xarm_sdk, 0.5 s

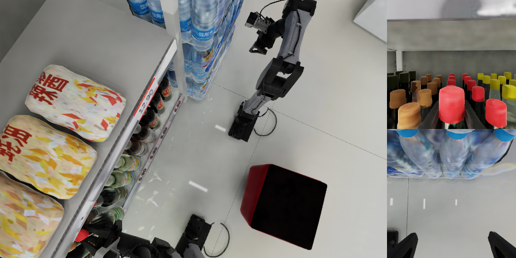R 112 -600 220, 46 -3 -89, 2 -100 5, 92. L 326 303 389, 92 0 40, 0 -100 -1, 27. Camera 128 4 957, 8 -17 -98, -90 -43 0
right.set_servo_cartesian([111.6, -599.8, 220.4, 176.8, -27.5, 2.9])
right.set_gripper_position(850)
left.set_servo_cartesian([325.7, 303.4, 389.5, -1.0, -66.2, -179.2])
left.set_gripper_position(253)

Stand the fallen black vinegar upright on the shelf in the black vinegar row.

right.set_servo_cartesian([111.6, -599.8, 220.4, 176.8, -27.5, 2.8])
left.set_servo_cartesian([339.0, 305.5, 420.6, 0.0, -60.3, -180.1])
left.set_gripper_position(0)
